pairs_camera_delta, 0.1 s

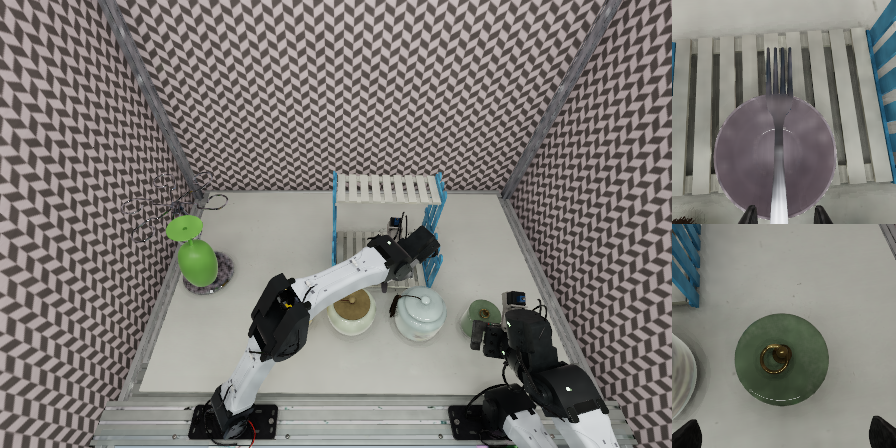R 379 246 767, 14 -10 99, 99 8 -13, 94. L 143 102 877, 6 5 100, 100 7 -6, 32. Camera 882, 0 -64 -77

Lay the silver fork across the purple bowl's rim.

R: position x=+0 y=+0 z=+0 grip=+1 | L: position x=-5 y=-4 z=-7 rotation rx=+0.6 ry=-1.1 rz=-0.9 grip=+1
